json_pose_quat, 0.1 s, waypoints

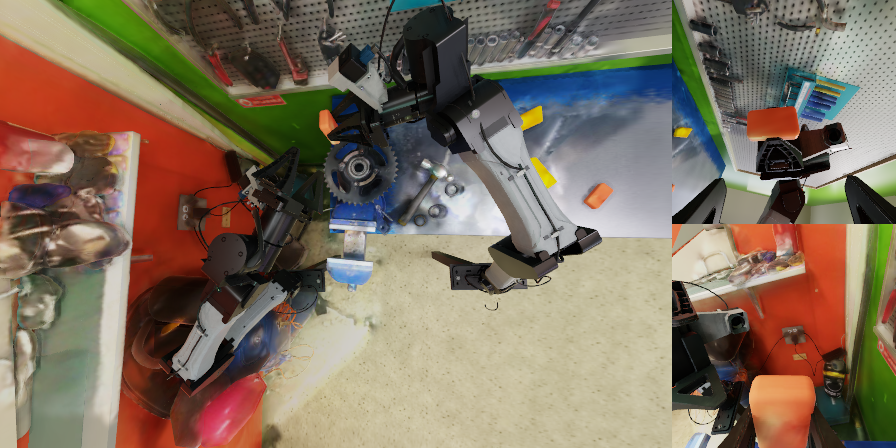R 345 65 409, -6 97 -22, 97 1 -25, 36. L 274 114 428, 85 -52 -7, 19 19 96, 87. Camera 150 -11 826, 5 19 -98, -6 -98 -20
{"right": {"position": [0.345, 0.065, 0.409], "rotation": [0.506, -0.605, -0.497, -0.362], "gripper": 0.036}, "left": {"position": [0.274, 0.114, 0.428], "rotation": [0.632, 0.585, 0.440, 0.254], "gripper": 0.087}}

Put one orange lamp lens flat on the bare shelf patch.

{"right": {"position": [0.336, 0.066, 0.423], "rotation": [0.512, -0.580, -0.514, -0.371], "gripper": 0.022}, "left": {"position": [0.273, 0.113, 0.430], "rotation": [0.633, 0.581, 0.440, 0.260]}}
